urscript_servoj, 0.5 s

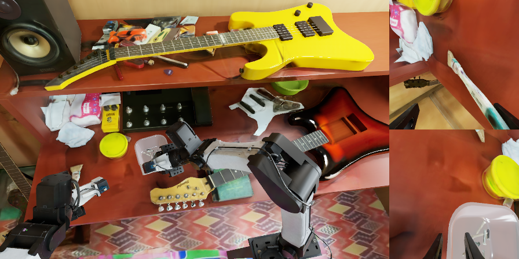R joints 40 117 64 1 -28 -61, 315 56 37, 13 71 -69, 91 19 36, 29. L joints -14 53 23 -22 -22 70, 257 310 96, 66 21 -72, -71 -15 -69, 93. Camera 14 16 794, 48 -14 -87, -17 -98 6
servoj([0.6931, 2.0420, 1.1224, 0.0187, -0.4823, -1.0577]) # right
rq_move(176) # right
servoj([-0.2465, 0.9247, 0.4089, -0.3754, -0.3773, 1.2219]) # left
rq_move(4) # left

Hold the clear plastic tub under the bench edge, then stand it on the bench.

servoj([0.6943, 1.9215, 1.1070, -0.0860, -0.4789, -1.0546]) # right
rq_move(175) # right
servoj([-0.4031, 0.7615, 0.2885, -0.4585, -0.4734, 1.0854]) # left
rq_move(0) # left
